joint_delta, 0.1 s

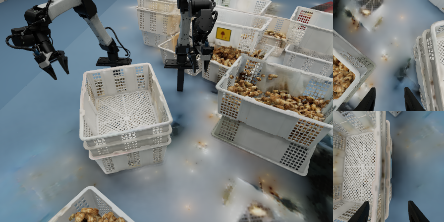R joints -27 114 107 -71 -35 -36, 419 -317 377, 41 43 -81, 30 -90 -32, 55. L joints 9 98 97 -60 0 0, 414 280 421, 48 8 -88, 17 -99 0, 42. Camera 1200 188 911, -73 -4 -68, -6 100 0

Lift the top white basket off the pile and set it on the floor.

R500500500500500500499 L391401384510522491499
